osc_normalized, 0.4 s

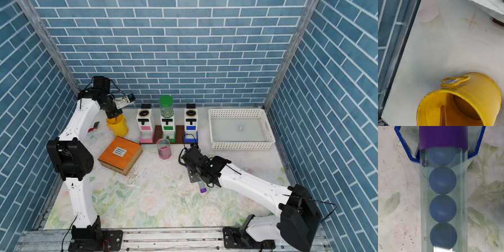R 240 -106 122, 47 11 -88, 25 -97 1, 25. L 543 288 197, 54 -4 -84, -77 -42 -48, 7. Camera -120 -62 867, 64 -1 -77, -1 -100 0

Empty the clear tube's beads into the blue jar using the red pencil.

[0.000, 0.000, 0.000, 0.000, 0.000, 0.000, 0.79, 0.010, 0.012, -0.042, -0.004, 0.021, 0.006, 1.00]
